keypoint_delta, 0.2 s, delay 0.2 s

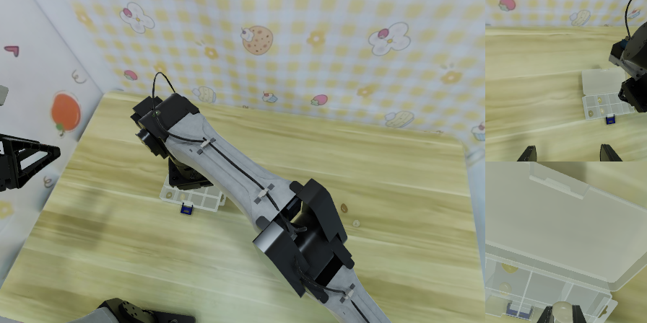R -122 567 213, 1 100 -1, 99 -1 14, 15. L -341 363 198, 40 72 57, 91 -22 -35, 49. Camera 615, -5 91 42, 100 6 0

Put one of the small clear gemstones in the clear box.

R490506498510499507481500502 L500500500496501502504499499
